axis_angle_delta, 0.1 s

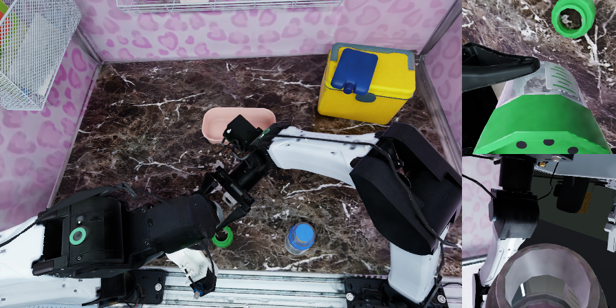R 139 89 151, -70 70 -18, -68 -72 -15, 66. L 120 108 196, 42 -21 -89, -39 84 -38, 83. Camera -4 -8 699, 46 9 -88, 4 -100 -8

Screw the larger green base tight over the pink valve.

right position: 0.1 -0.2 -0.1; rotation: -0.45 -0.89 0.01 2.9; gripper: 2.4
left position: -1.1 1.1 2.9; rotation: -0.46 0.13 0.88 2.7; gripper: 8.3
